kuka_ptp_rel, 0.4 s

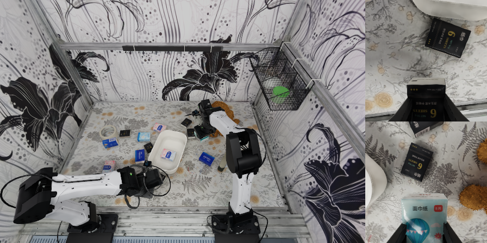R joints 15 114 89 -50 -3 -13, 419 -183 91, 24 13 -96, 48 -88 1, 44. L joints -68 81 47 -48 -12 -59, 128 86 66, 26 -4 -96, -15 -99 0, 38. Camera -142 -84 888, 63 1 -77, 1 -100 0

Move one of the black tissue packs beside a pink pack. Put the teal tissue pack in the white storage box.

R: PTP_REL {A1 5.53, A2 1.26, A3 4.55, A4 -2.19, A5 0.83, A6 9.99}
R: GRIP(30.4)
L: PTP_REL {A1 7.95, A2 -8.83, A3 -7.82, A4 0.63, A5 1.89, A6 7.80}
L: GRIP(26.0)
